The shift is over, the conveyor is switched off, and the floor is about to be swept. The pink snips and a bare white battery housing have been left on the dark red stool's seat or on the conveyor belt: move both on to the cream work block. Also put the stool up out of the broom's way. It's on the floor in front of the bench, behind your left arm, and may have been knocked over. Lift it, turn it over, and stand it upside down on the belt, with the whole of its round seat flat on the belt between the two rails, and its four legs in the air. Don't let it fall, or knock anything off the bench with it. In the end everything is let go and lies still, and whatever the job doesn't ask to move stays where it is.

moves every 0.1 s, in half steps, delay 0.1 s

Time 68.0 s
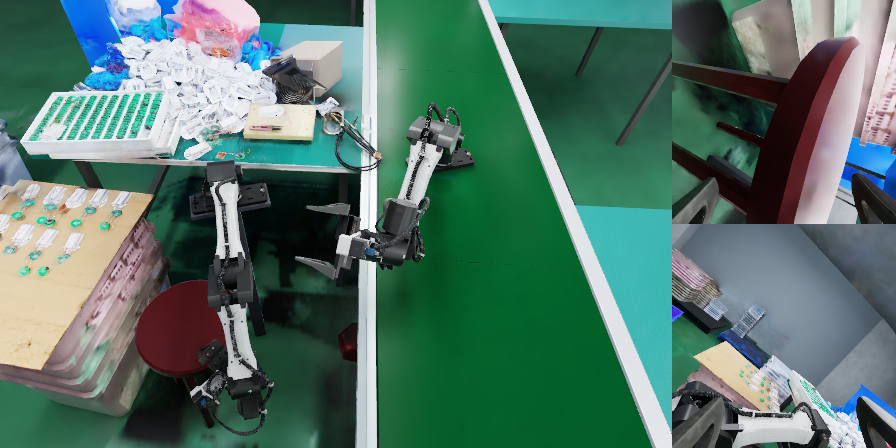C549 R483659378404471501522431569094 L415793373427556540452417529094

L483524534506498506500
L483524534509498505460
L483522534509498505460
L486520531507498504460
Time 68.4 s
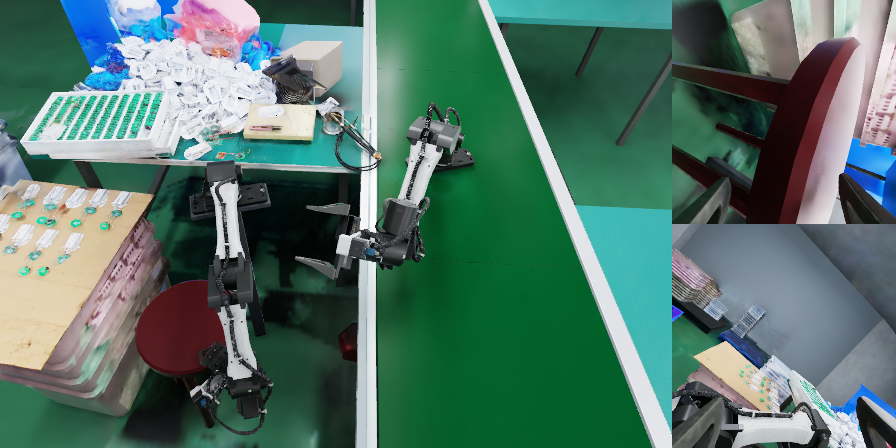C549 R483659378404471501522431569094 L414794374427555540452417528065

L490514524505498504460
L497516516503502499460
L505522510500504494460
L510526509497508489460
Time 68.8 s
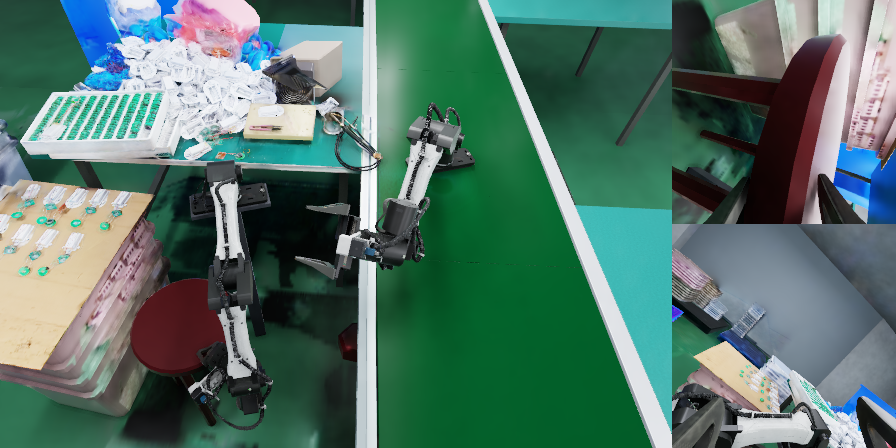C549 R483659378404471501522431569094 L411792376421549538457413523047

L511526510497508489460
L511526510497508489460
L511526510497508489490
L512526508497508489490
L512526508497508489490
L512526508497508489490
L512526508497508489490
L512526508497508489490
L512526508497508491490
L512526508497508491490
L512526508497508489540
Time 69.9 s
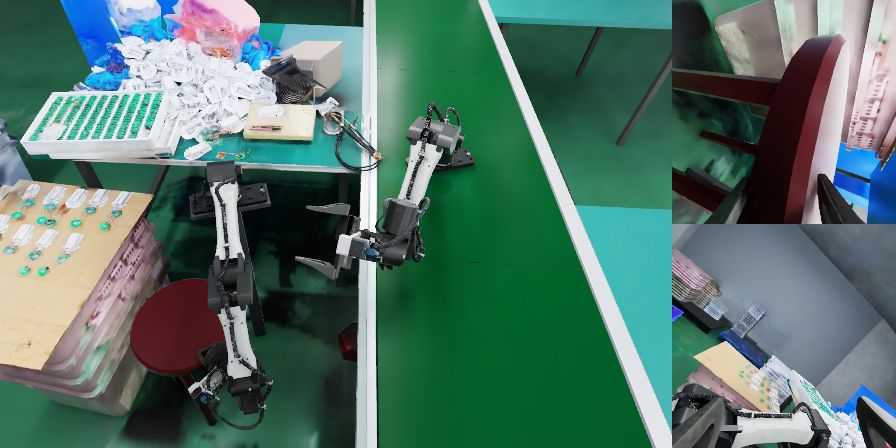C549 R483659378404471501522431569094 L411792376421548538457413523046

L512526508497508489540
L510524507497508491538
L506502502501502496506
L505490491
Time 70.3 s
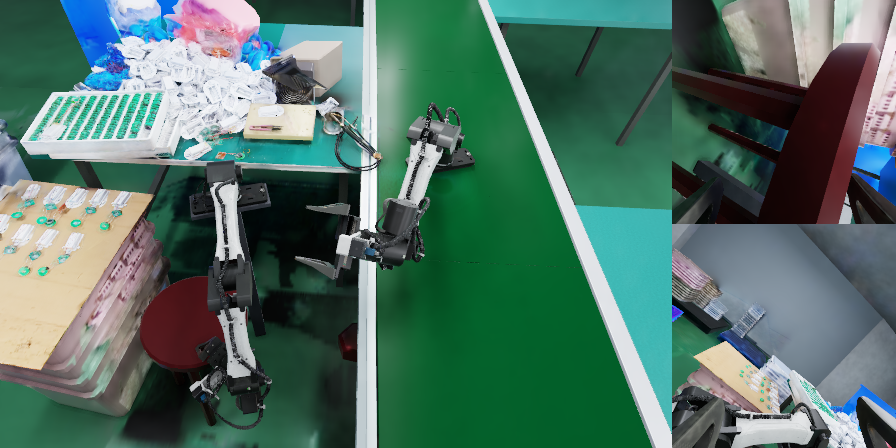C549 R483659378404471501522431569094 L412797378425553541454415526088

L504486489
L501484490
L501484490
L499486489
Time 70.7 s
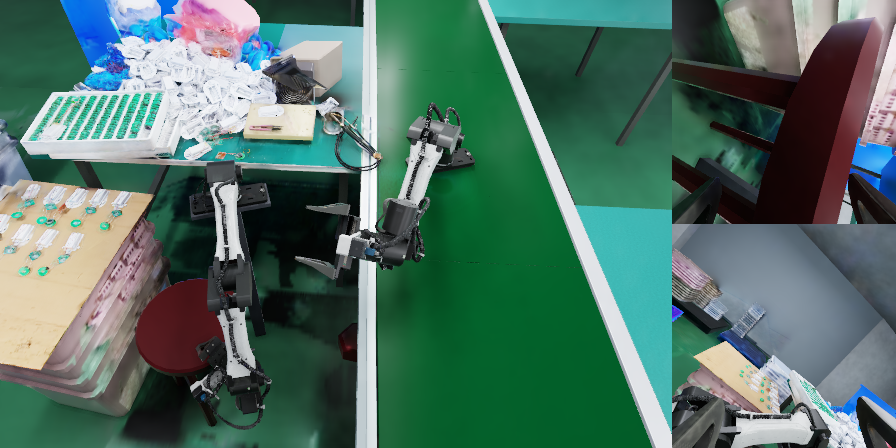C549 R483659378404471501522431569094 L412798379426553541454415526089

L499486489
L496486492
L496486494501498503500
L492486499501498504500
L490486499501498504500
L489486501500498506500
